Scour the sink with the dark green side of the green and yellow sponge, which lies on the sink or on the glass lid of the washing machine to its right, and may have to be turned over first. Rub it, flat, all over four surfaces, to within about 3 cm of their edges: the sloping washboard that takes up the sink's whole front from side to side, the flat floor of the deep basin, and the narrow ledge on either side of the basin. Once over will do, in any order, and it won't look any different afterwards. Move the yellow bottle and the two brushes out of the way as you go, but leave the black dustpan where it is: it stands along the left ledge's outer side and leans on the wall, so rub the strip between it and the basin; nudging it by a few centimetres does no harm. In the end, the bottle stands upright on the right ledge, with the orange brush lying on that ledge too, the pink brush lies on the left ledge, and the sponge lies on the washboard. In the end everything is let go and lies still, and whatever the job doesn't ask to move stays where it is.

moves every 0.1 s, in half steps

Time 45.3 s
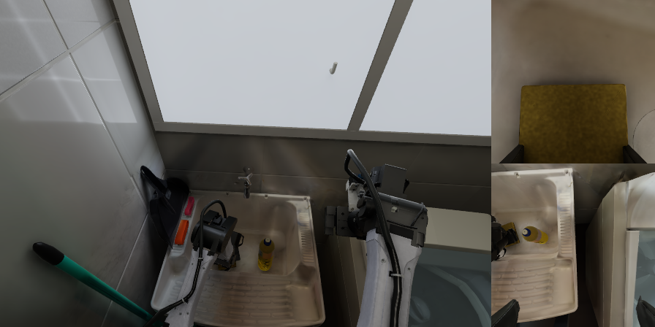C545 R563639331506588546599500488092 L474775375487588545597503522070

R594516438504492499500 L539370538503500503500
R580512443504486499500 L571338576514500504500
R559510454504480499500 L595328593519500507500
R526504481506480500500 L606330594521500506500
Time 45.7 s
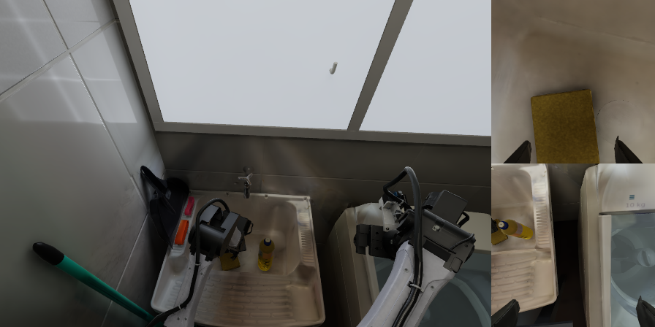C545 R579642321508588546599499485092 L483757380484589542598509519066

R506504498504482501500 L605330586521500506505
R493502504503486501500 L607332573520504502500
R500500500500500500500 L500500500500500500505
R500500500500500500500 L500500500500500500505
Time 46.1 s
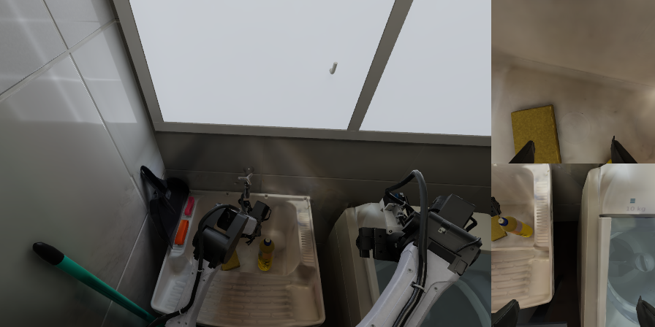C545 R579642321506588548599499490092 L496744387485587546598509516058

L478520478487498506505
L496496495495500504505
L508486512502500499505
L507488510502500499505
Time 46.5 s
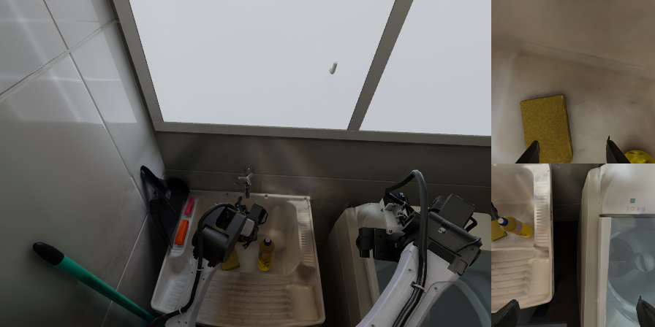C545 R579642321506588548599499490092 L493747384482589541598512516051

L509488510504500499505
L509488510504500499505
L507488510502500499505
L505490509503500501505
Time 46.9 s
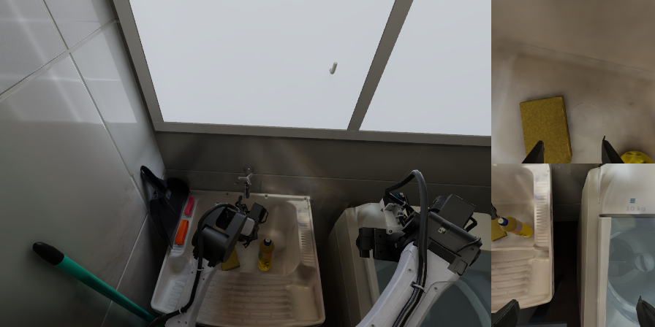C545 R579642321506588548599499490092 L493746385483589542598512516043

L502492506503500501505
L500498500501500502505
L500498500501500502505
L498498501501500502505
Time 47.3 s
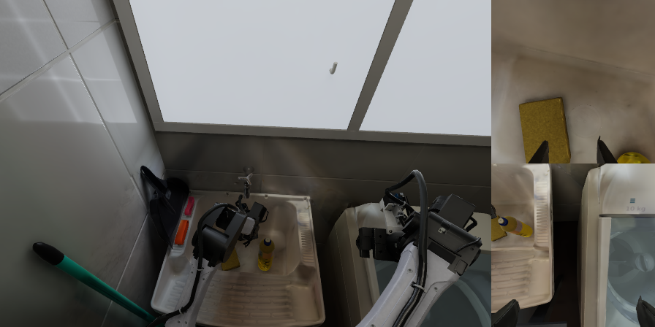C545 R579642321506588548599499490092 L494745385483589542598511516036

L500498500501500502505
L500498500501500502505
L500498500500500500505
L500498500500500500505
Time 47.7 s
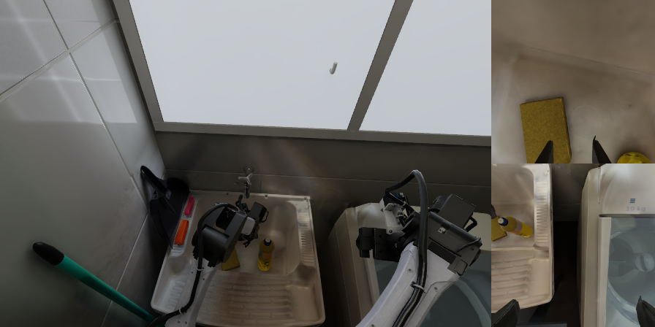C545 R579642321506588548599499490092 L493745385482589542598512516028

L500498500500500500505
L501498502502500499505
L501498502502500499505
L501498502502500499505
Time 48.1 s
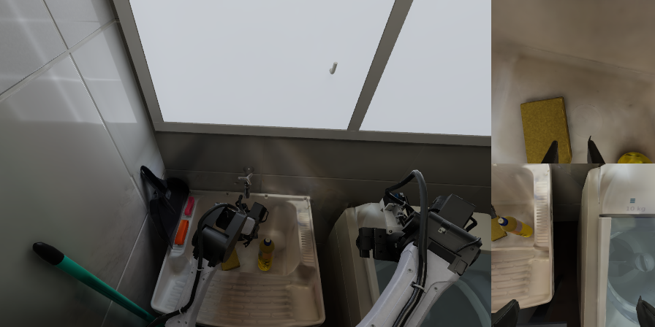C545 R579642321506588548599499490092 L493745385482589542598512516021

L500498500500500500505
L500498500500500500505
L503498501502500499505
L503498501502500499505
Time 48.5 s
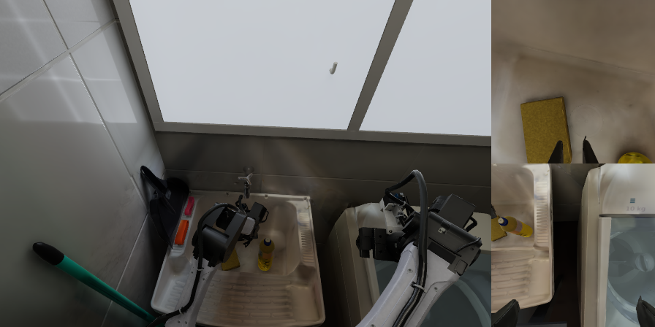C545 R579642321506588548599499490092 L493745385482589542598512516013

L500498500500500500505
L500500500500500500505
L500498500500500500505
L500500500500500500505
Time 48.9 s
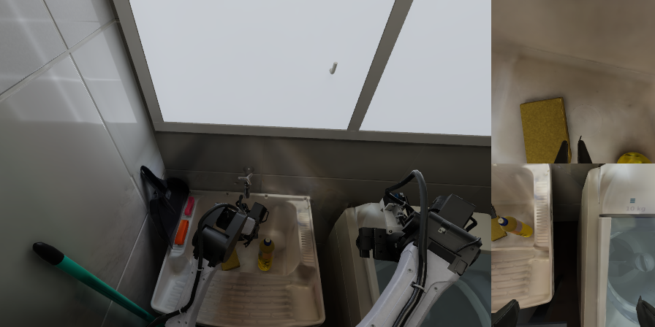C545 R579642321506588548599499490092 L494745385482589542598512516006

L500500500500500500505
L500500500500500500505
L500500500500500500505
L498500501500500500505
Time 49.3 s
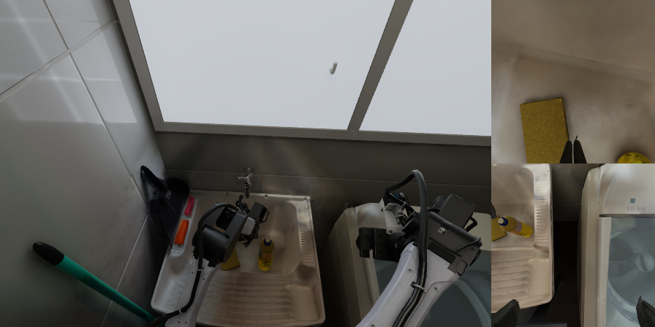C545 R579642321506588548599499490092 L494745385482589542598512516000

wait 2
L486506488501496497540
L474514477504492494540
L446530450503486491540
L431536434504478486540
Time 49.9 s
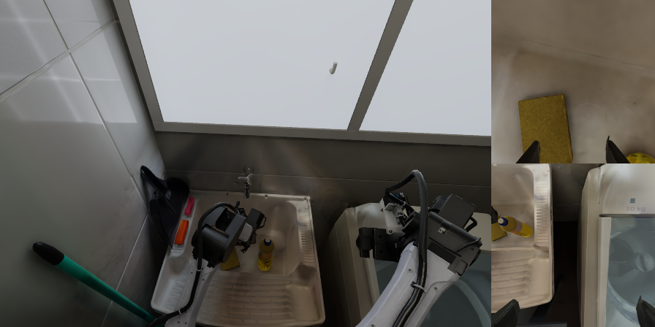C545 R579642321506588548599499490092 L490749381484587546598508519061

L428542439504476486540
L435550449502478487521
L461552470499484490506
L475562481494490494500
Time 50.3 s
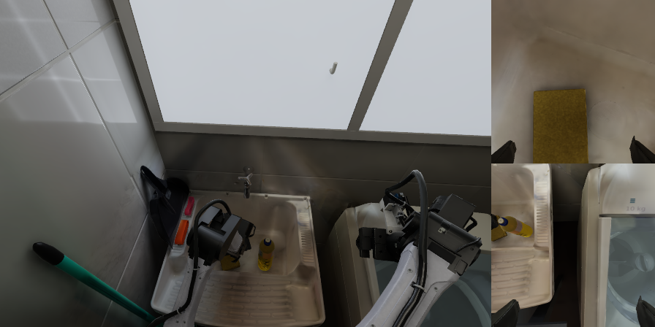C545 R579642321506588548599499490092 L483754376484585550596502528091

L483558478491494497500
L485546480491496497500
L491524490494498496500
L491520492496498495500
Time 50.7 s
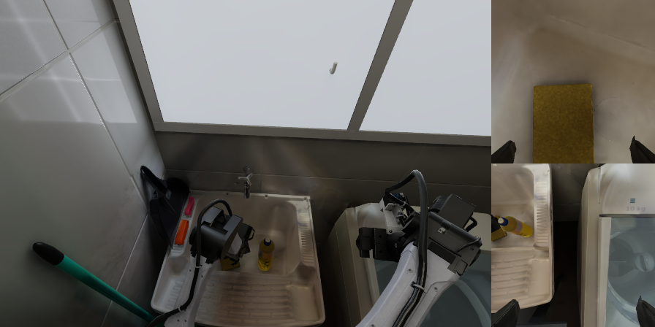C545 R579642321506588548599499490092 L482758375484586548596502529091

L491520490494498496500
L490522488492498496500
L489522487493498498500
L494516489
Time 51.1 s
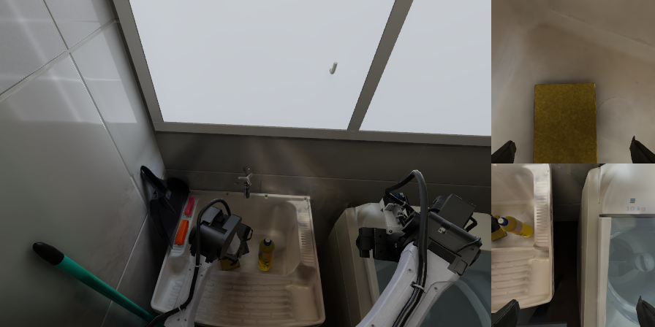C545 R579642321506588548599499490092 L481760374485587546596501530091

L498508494
hold
hold
hold
L487524494498498501500
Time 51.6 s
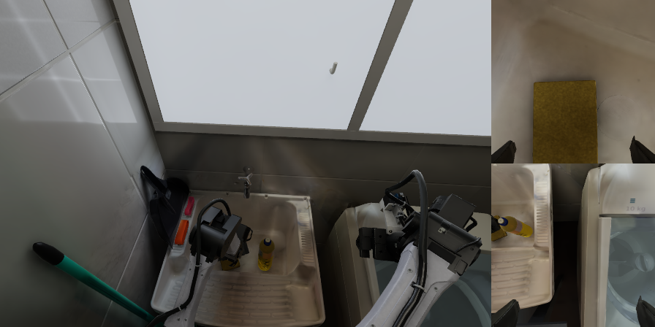C545 R579642321506588548599499490092 L481761374485588546595501530091

L480544490498496501500
L480544490
L489538497
L499530509
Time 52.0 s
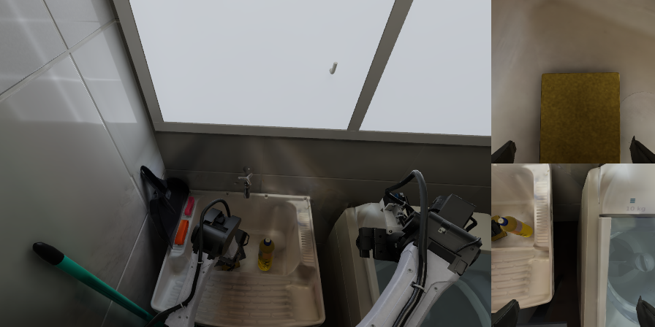C545 R579642321506588548599499490092 L477769371483589543595502532091

L503528516
L504524518
L504516518
L505508517
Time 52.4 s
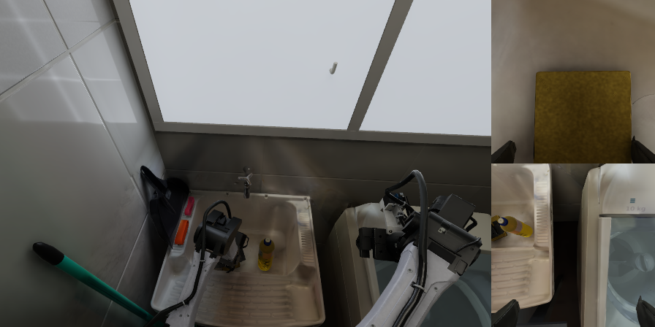C545 R579642321506588548599499490092 L477773371484589543595502532091

L505508517
L505510517
L503512516
L505510517
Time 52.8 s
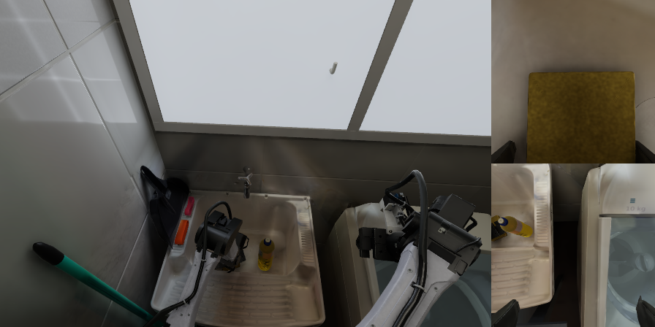C545 R579642321506588548599499490092 L477776372484589543595502532091

L505504517
L505498515
L505496515
L505494515
L505494515
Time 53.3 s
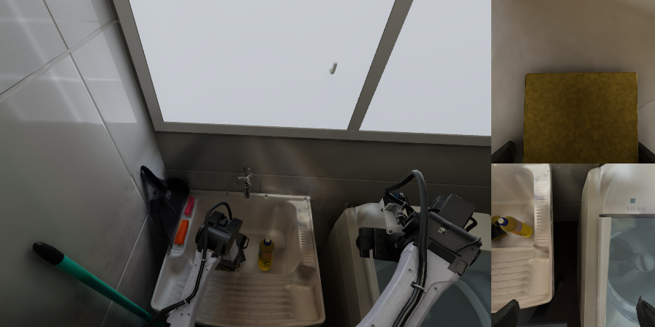C545 R579642321506588548599499490092 L477777372484589543595502532091

L505494515
L504496511
L500498506
hold
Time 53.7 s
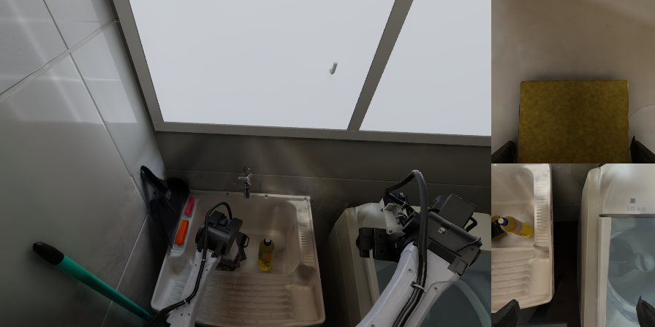C545 R579642321506588548599499490092 L478776374484588545595501532091

hold
L500500500499502503474
L500500500499500503474
L500500500498500501488
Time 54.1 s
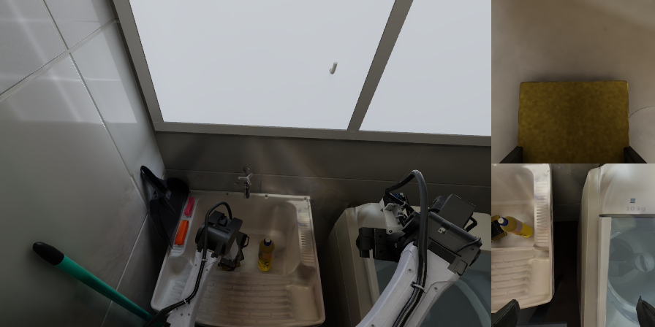C545 R579642321506588548599499490092 L478776375485588545595500532071

L497500497498500501495
L497500497498500501495
L497500497498500501495
L499500496498500501505
hold
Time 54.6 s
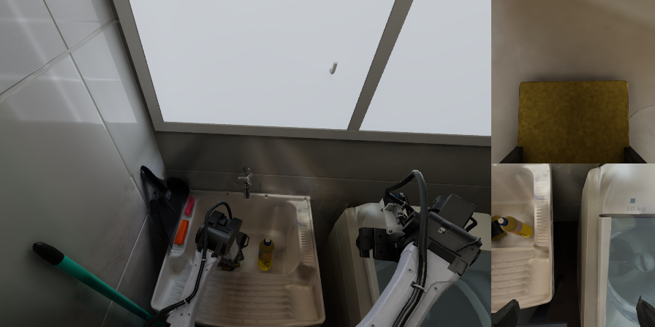C545 R579642321506588548599499490092 L478776374484588544595501532071

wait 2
L500474500
L500450500
L516408516503502501500
L532372540507504502500
L562344577513508502500
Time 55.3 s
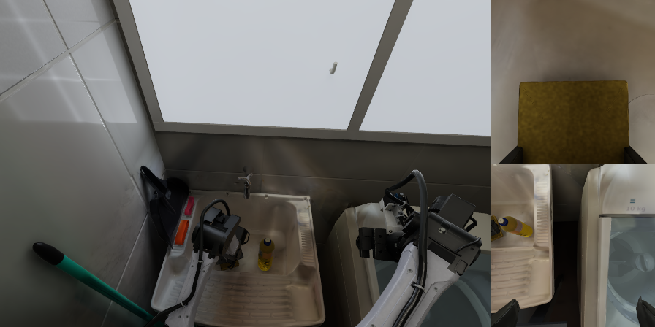C545 R579642321506588548599499490092 L477767373481591538595507531071

L580334594516510503500
L605336599520514502500
L613336592520516502500
L621342575517520501500
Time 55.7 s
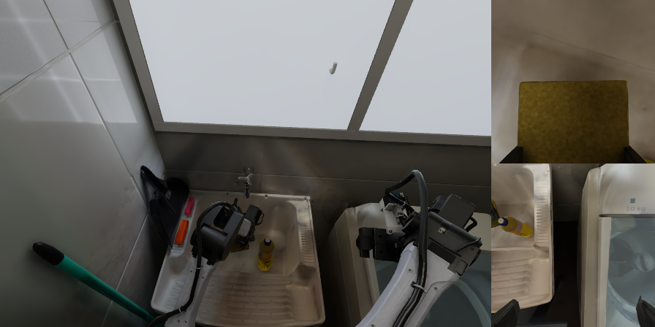C545 R579642321506588548599499490092 L491747384480590539596511524071

L623342563516524497500
L635344547517530493500
L646344535516536491500
L658350523513540488500
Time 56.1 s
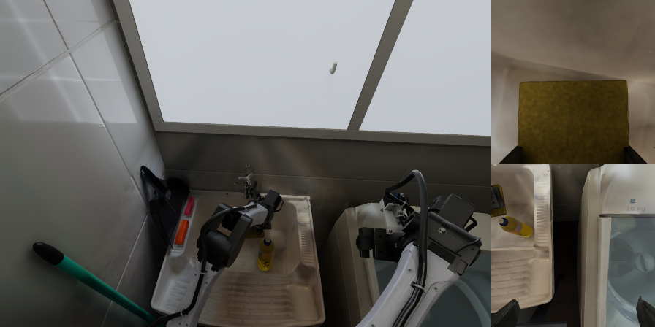C545 R579642321506588548599499490092 L509729389485589543599512510071

L668356513510544484500
L677364508509546482500
L680382505505546484500
L662426501502542487500
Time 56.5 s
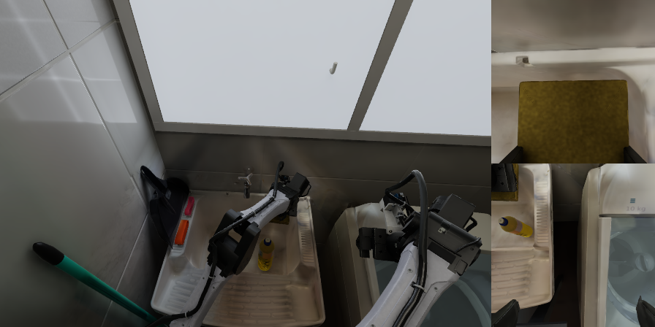C545 R579642321506588548599499490092 L535706392501588548599506488071

L639468495497538490500
L587512495496526493500
L553534502499516492500
L527536498500510494500
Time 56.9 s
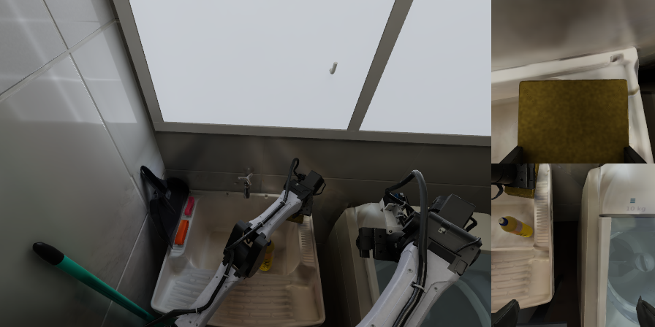C545 R579642321506588548599499490092 L548707393509588547597503476071

L520542496499506496500
L510544486496506499500
L517524493501504496500
L510526491
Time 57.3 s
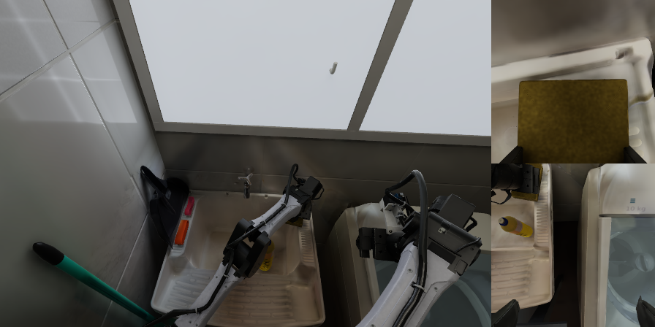C545 R579642321506588548599499490092 L548714393509588546597503475071

L505530490
L507528489
L507526489
L507526489496504499500
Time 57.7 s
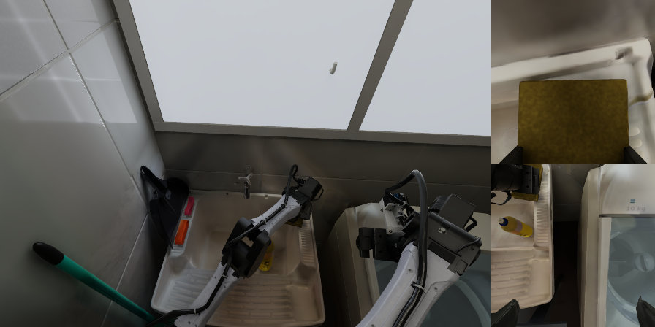C545 R579642321506588548599499490092 L548714393510588547597502475071

L507526489
L507526489
L507526489
L507526489
L507526489
L512528467492500501500
L518528444490496501500
L521530422486490502500
L526532397480486504500
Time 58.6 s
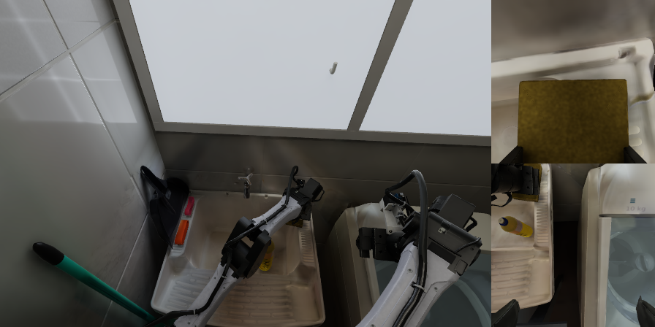C545 R579642321506588548599499490092 L548714392507587549598503480071

L531532379480486504500
L534534363480490502500
L533534355482492502500
L531534356483494499500
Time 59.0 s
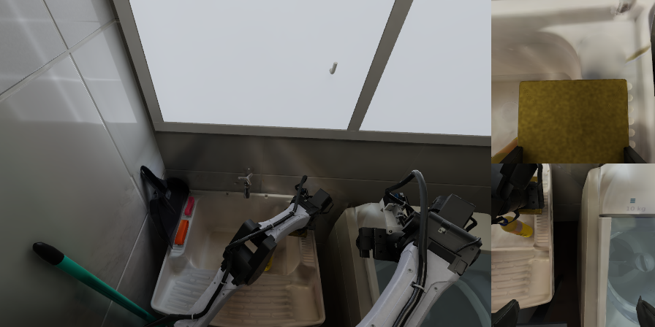C545 R579642321506588548599499490092 L548713379501588548599505490071

L524534358483498499500
L518534360483500499500
L514534359483504499500
L512532360483506499500
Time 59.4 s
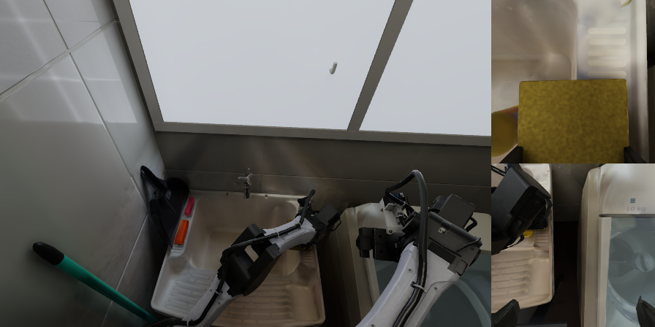C545 R579642321506588548599499490092 L549713366500588548600504494071

L509530365483508499500
L509530369484508501500
L509530396484508501500
L510530421484508501500
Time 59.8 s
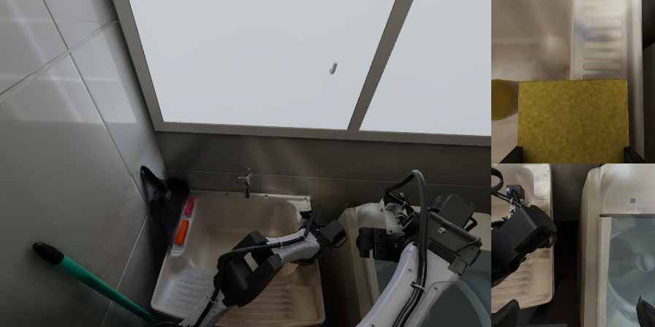C545 R579642321506588548599499490092 L549713355499588548600504494071

L508530439483508499500
L509530443483508499500
L509528443484510501500
L510526444484510501500
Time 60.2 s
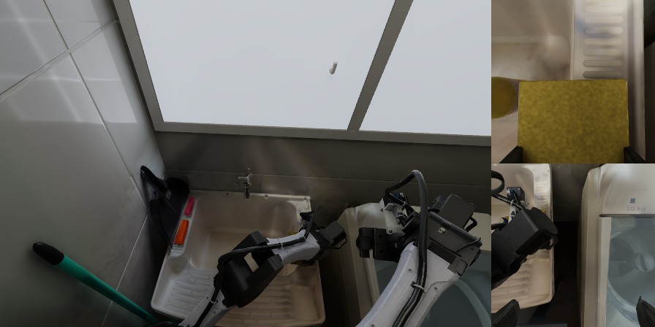C545 R579642321506588548599499490092 L549714354499588548600504495071

L510526444484510501500
L509526449484510501500
L509526449484510501500
L509526449484510501500
L509526451483508499500
R500500500500500500495 L504506467491506499500
R500500500500500500495 L498488486497502497500
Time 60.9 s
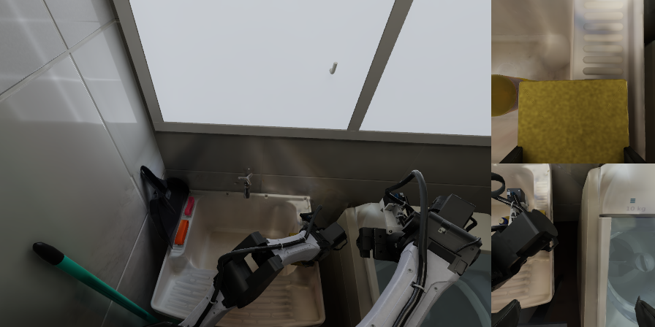C545 R579642321506588548599499490089 L549714353499588548600504495071

R500500500500500500490 L484458495501502497500
R500500500500500500490 L472428505505500496500
R500500500500500500490 L438408497
R500500500500500500490 L416388493506500492500
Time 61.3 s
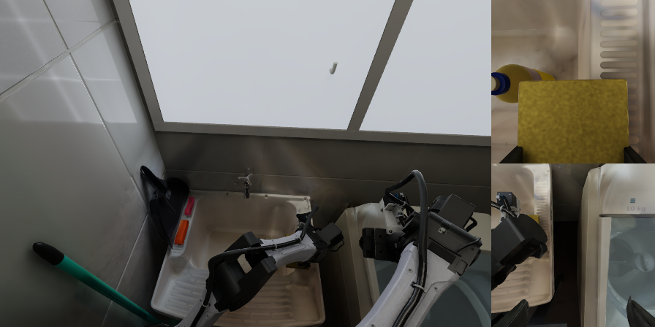C545 R579642321506588548599499490074 L542709349498589545600506493071

R500500500500500500490 L384390485506498492500
R500500500500500500490 L367404478506498492500
R478508509498498501490 L359424467504498492500
R455516517499498503490 L363434464504500492500
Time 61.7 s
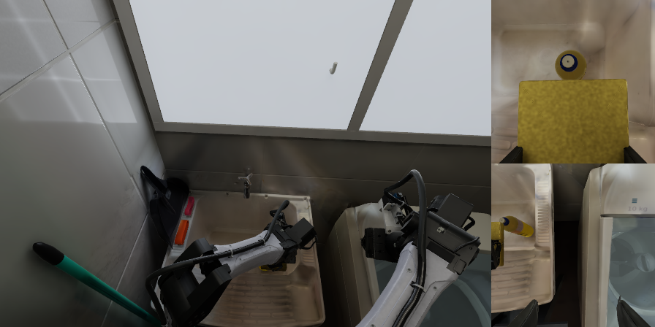C545 R577643322504588547600500491059 L519697342498590544600505494071

R417530531497498505493 L363436464504500492500
R392536537496500506500 L363436464504502494500
R377542542494504506500 L359440461
R377548542492510507500 L359444459503502497500
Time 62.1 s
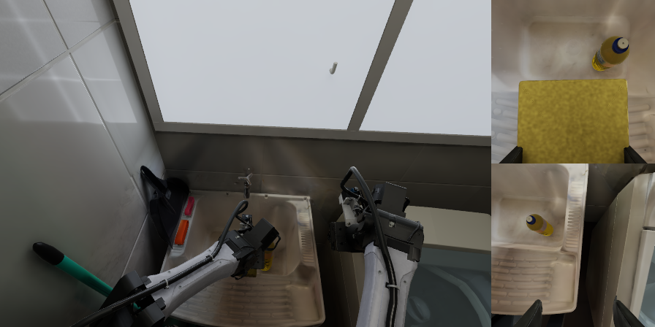C545 R557649330496589546600503503054 L494688334499590543600503496071

R379550543490516507500 L360448457
R382552544490518507500 L362448456503506497500
R383552548492518507500 L364450455501508497500
R383558548490516507500 L366452455501510497500
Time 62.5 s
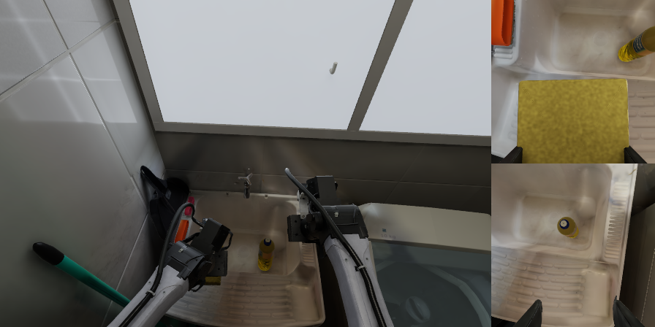C545 R532657339490590542599508506054 L467680325498591541600502501071

R383556548492516507500 L372456455501514497500
R382554550491514505500 L378458455502518499500
R380554551491512505500 L410464468504524499500
R377550556496510506500 L436458485508530499500
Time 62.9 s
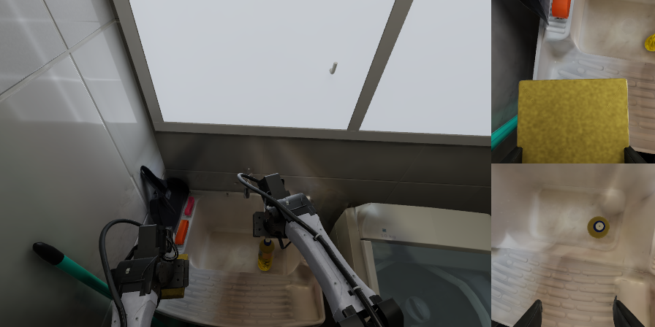C545 R510669346486593534599512506054 L445676315497593536600501506071

R371534564501510508500 L474458504515530500500
R370526565502508508500 L494464513515526501500
R366528568502506508500 L505474515513518502500
R364530567502504508500 L500474515511510503500
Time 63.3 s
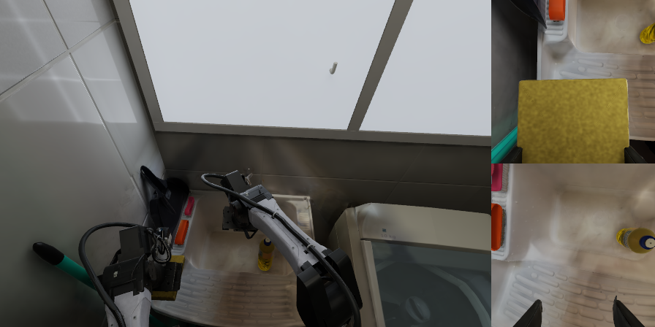C545 R487677355482594530598517506054 L443675315502593537600500496071

R364532567501502508500 L498474513511504503500
R361532565501502510500 L498474513511502501500
R359534566501502510500 L497480509509500501500
R356534561499500511500 L498488507
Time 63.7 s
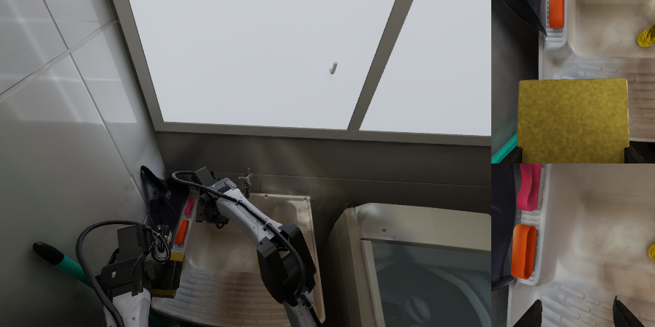C545 R465685366479594528598520507054 L443672316502592540600500494071

R364540554499498511500 L499492503
R373546549499498511500 L499494503
R410552535500500506500 L499496503
R439554526
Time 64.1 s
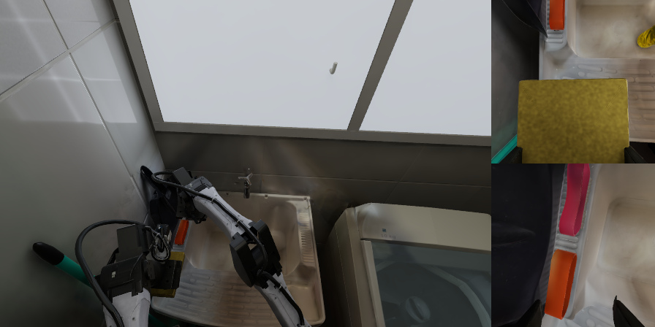C545 R447696373475593525597524509054 L443672316502591541600501494071

R469530514
R480506511506502504500
R484488509508502504500
R489488506505502503500
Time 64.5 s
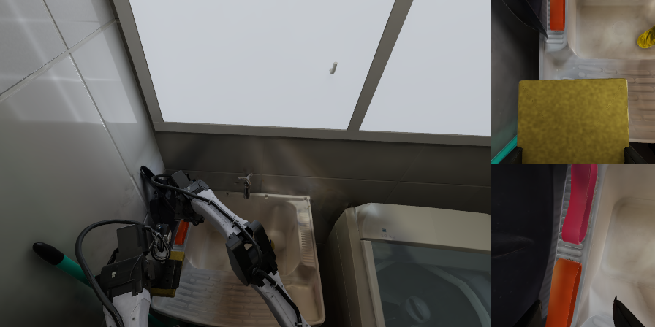C545 R445699374474593525597525508054 L443672316502591541600501494071

R492490501
R492490501
R492490501
R492490502
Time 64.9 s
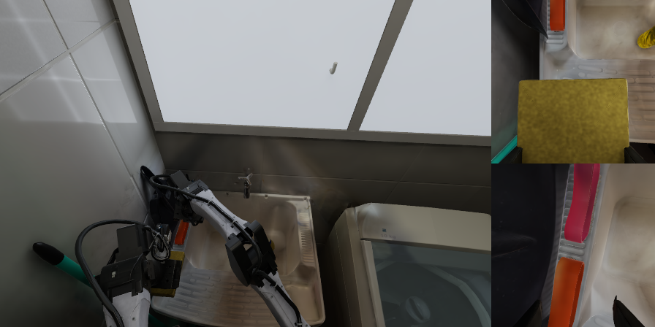C545 R444699374473593526596525508054 L443672316502591541600501494071

R497492503
R501498504
R503502503
R503502503
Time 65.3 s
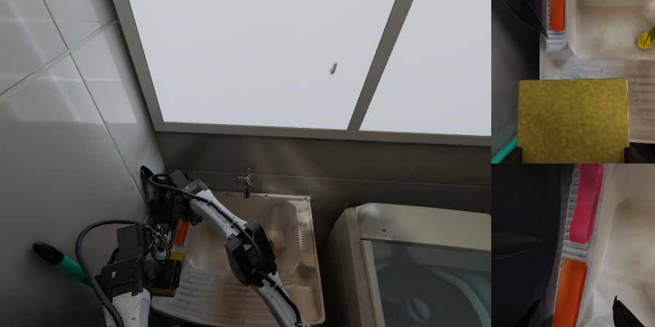C545 R443698374473593527596526508054 L443672316502591541600501494071

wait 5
R500504500
R502504499
R502504499
R502504499
R502504499
R502504499
R502504499
R502504499
R498524501
R496542501
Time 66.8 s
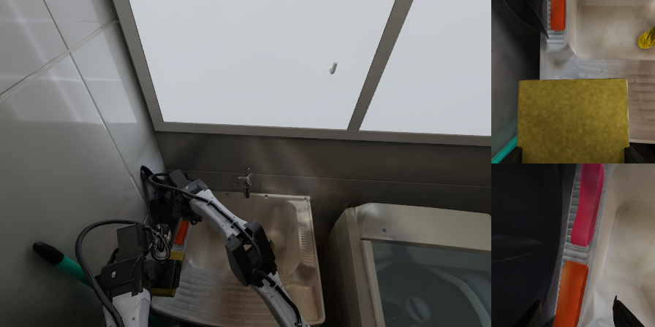C545 R443698375472592528596526508054 L443672316502591541600501494071

R493560498
R494570494494500496500
R494566494494500496500
R491558492
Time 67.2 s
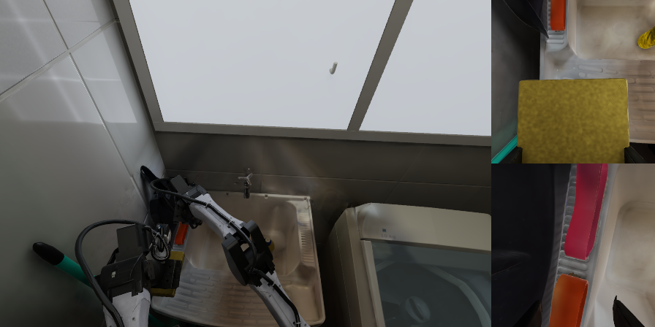C545 R441706376473592528596526508054 L443672316502591541600501494071

R485548492
R479546492
R483532493
R489516497
